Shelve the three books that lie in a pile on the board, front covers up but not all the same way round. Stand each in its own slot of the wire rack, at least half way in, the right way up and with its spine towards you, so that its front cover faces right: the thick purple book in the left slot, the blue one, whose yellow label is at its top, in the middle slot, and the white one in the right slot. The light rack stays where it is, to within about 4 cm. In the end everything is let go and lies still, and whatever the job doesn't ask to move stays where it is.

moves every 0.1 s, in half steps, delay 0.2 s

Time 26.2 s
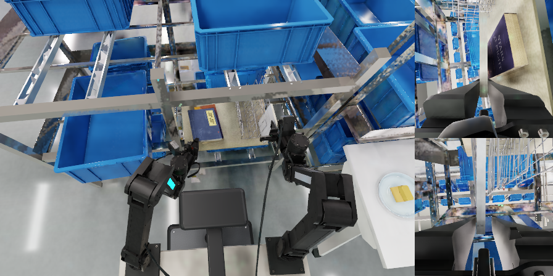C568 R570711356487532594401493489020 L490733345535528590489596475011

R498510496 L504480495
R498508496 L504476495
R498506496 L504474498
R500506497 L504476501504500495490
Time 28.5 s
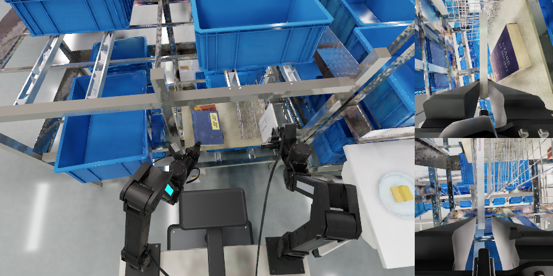C568 R570711347488535593401492490020 L493727338541525588480596482011

R482490469474524509529 L520482452525528529490
R477496472470530511516 L519484453526528531490
R480494475468532512500 L519484453528528529490
R480492475467534511500 L518486455528528529490
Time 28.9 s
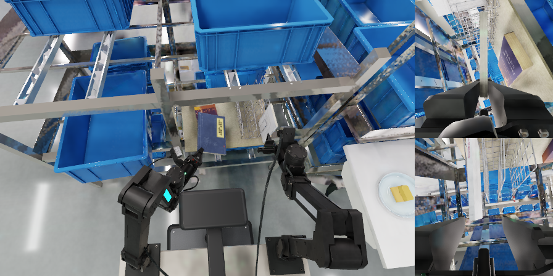C568 R566708339496545589401488501048 L495724330550521584463593499011

R480492475465534513500 L519486456529528528490
R479492472465534513500 L518488458529528528490
R481492470467534511500 L517490456529528528490
R479490469467534511500 L517492456529528528490
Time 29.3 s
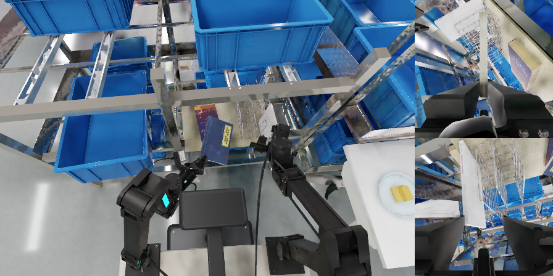C568 R560706335507563577404484523048 L498721322561517577449584521011

R479490469467534511500 L517494456529528525490
R479490469468534509500 L515496458529528525490
R479490469468536509500 L514496459532528525490
R481490467468536509500 L513500461532528525490
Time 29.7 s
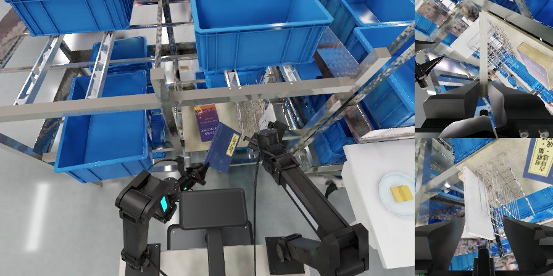C568 R554704330515578560411484544048 L501720314571516569442569544011

R481488467468534509500 L514500459532528525490
R479488466468534509500 L513504461530528523490
R476488466467532511500 L511504462530528523490
R475488465465532510500 L510508464530528523490
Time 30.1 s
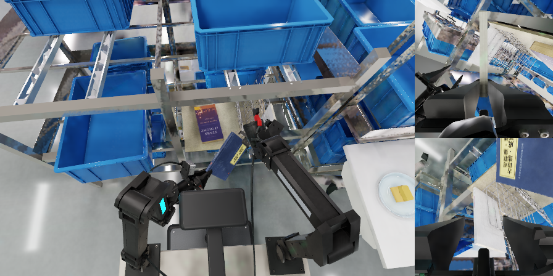C568 R549702326520590540423489563048 L504719307580514559443550565011

R476488464465532510500 L510512464530526523490
R476488464467532508500 L507514467527524521490
R479488466469528508500 L505512473523520517490
R487490473478522505500 L503510479514516512490
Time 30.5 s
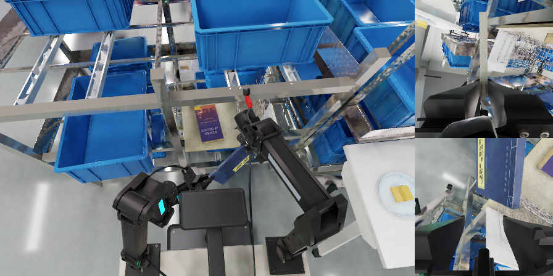C568 R543700321518597517437499578048 L506719302586515549449528581011

R491490477482518503500 L502508486506510508490
R490490481485516503500 L500508487503508505490
R492492482485514503500 L501508490502506504490
R492492482485512503500 L501508490500506503490
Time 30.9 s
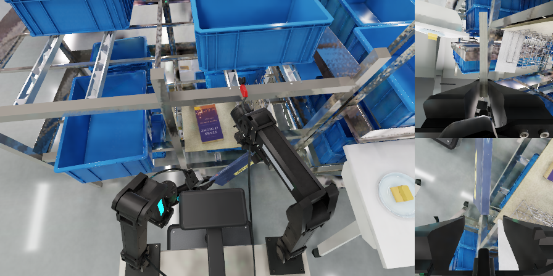C568 R539698318515599502448506585048 L507720299589516543454517587011

R497494485489510501500 L501508490
R497494485489510501500 L499508492
R495492485486510501500 L499508492
R498494487489508501500 L499508492
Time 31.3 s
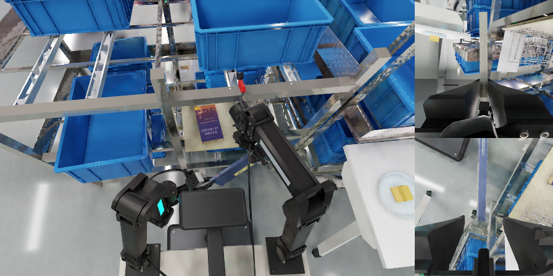C568 R537697316512599494453511588048 L507720299589516542455514588011

R503496490493504499500 L500506494
R505496494 L500504497
R507496495
R507496495
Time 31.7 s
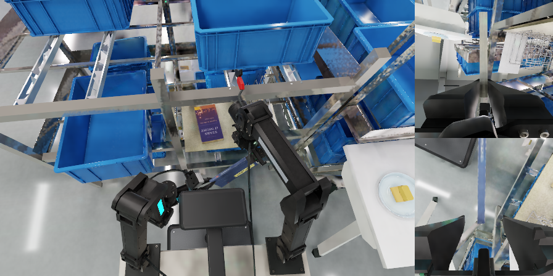C568 R535697315510599489456514588048 L507720298590517541456515589011

R507496495
R505498497
R504498498
hold
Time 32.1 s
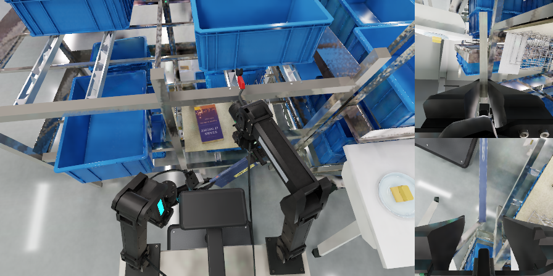C568 R536696314511599488456515588048 L507721298590517541457515589011

hold
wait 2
R504520498
R505536497
R504540498
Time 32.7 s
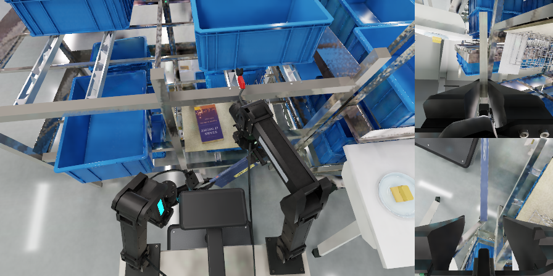C568 R536697314511599488456516589048 L507721298590517541457515589011

R500524503
R500518503
R500518500503500500500
R501518498
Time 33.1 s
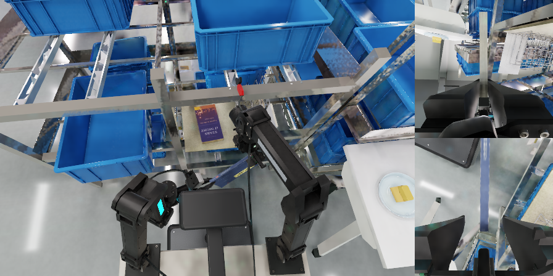C568 R537703313512598487457517589048 L507721298590517541457515589011

R500516500
R500514500
R500514500
R500510500
